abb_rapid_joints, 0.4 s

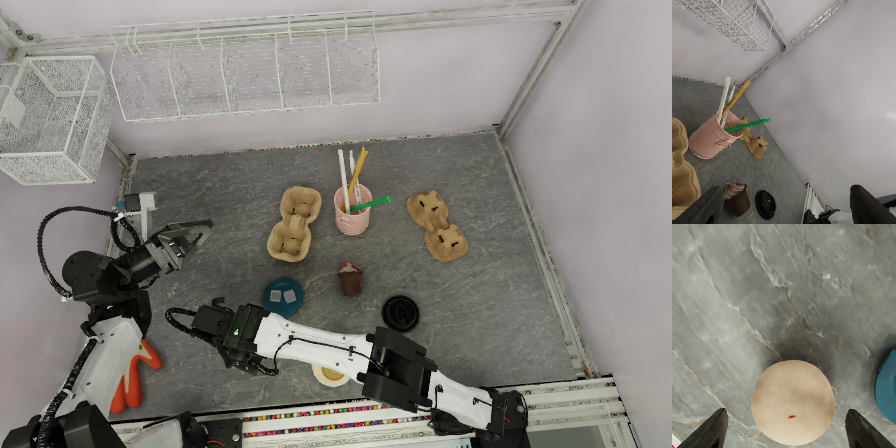R joints 69 136 120 -64 2 7, 181 165 55, 7 15 -99, 88 -47 0, 75. L joints 12 81 43 51 75 -63, 354 208 303, 45 -89 4, -57 -25 78, 80. Camera 54 -17 895, 43 -2 -90, -9 -100 -2
T_ROB_R: MoveAbsJ [69.3,136.4,120.2,-64.4,1.7,7.0], vmax, fine, tool0;
T_ROB_R: g_MoveTo 75.2;
T_ROB_L: MoveAbsJ [12.0,81.1,42.9,50.9,74.6,-63.5], vmax, fine, tool0;
T_ROB_L: g_MoveTo 79.9;

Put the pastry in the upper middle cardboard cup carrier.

T_ROB_R: MoveAbsJ [68.8,136.8,116.8,-61.0,2.3,7.5], vmax, fine, tool0;
T_ROB_R: g_MoveTo 76.3;
T_ROB_L: g_MoveTo 79.8;
